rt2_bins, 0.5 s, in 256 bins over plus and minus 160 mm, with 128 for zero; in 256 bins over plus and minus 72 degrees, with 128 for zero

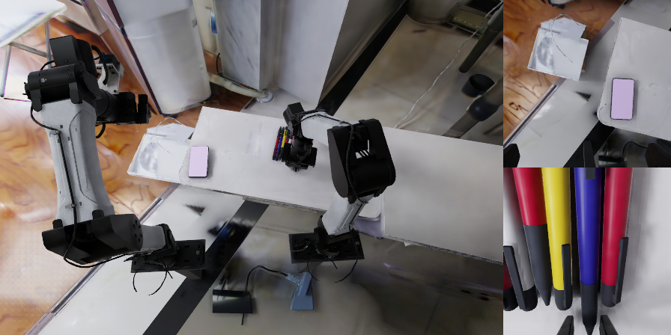R 260 -174 16, -2 0 -100, -27 -96 0, 21. L 280 269 304, 47 -2 -88, -1 -100 2, 95. Camera -159 -13 841, 46 -1 -89, -5 -100 -1

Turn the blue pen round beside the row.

0 131 127 127 128 128 128 199 128 128 128 128 128 128 0
